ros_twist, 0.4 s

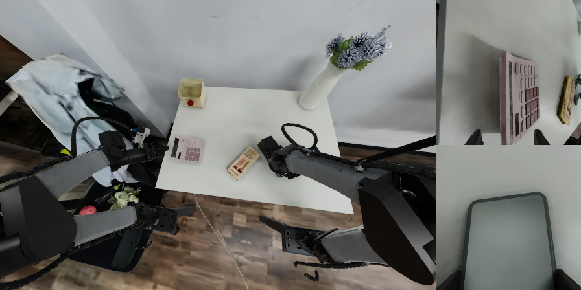R 297 -262 14, 32 -61 -72, -89 -46 0, 81. L 277 308 65, 50 -64 -58, 2 -67 75, 46. Camera 97 12 614, 38 10 -92, 12 -99 -6

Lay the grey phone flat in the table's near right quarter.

right_twist: {linear: {x: 0.003, y: 0.001, z: 0.012}, angular: {x: 0.00, y: 0.00, z: 0.00}}
right_gripper: {position: 0.093}
left_twist: {linear: {x: 0.000, y: 0.000, z: 0.000}, angular: {x: 0.00, y: 0.00, z: 0.00}}
left_gripper: {position: 0.046}
